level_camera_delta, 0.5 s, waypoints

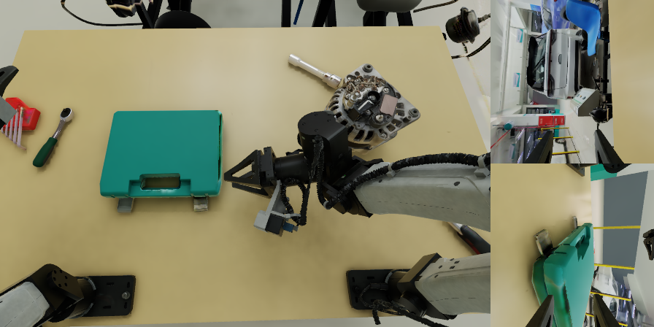R -17 477 139, -95 31 -7, -32 -94 9, 38. L -345 284 257, 54 17 82, 2 98 -21, 40. Camera 554, 1 94 34, 100 -1 0

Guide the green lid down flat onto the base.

R505497504501503501499 L500501500499499499500
